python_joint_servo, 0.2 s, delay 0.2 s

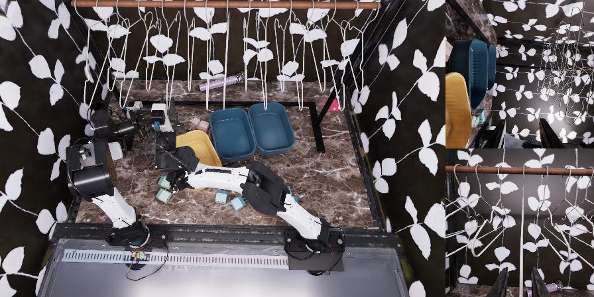R joints 73 135 111 73 62 -45, 307 181 378, 94 3 34, 3 -100 0, 25. L joints 19 98 41 58 84 -95, 371 251 211, 42 -91 -1, 9 3 100, 36. Camera -170 9 961, 49 1 -87, 3 -100 0
right.servo_j([1.268, 2.356, 1.931, 1.278, 1.083, -0.789])
right.gripper.move(0.025)
left.servo_j([0.328, 1.714, 0.714, 1.018, 1.461, -1.664])
left.gripper.move(0.036)

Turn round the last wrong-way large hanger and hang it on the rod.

right.servo_j([1.344, 2.289, 1.821, 1.366, 1.143, -0.849])
right.gripper.move(0.026)
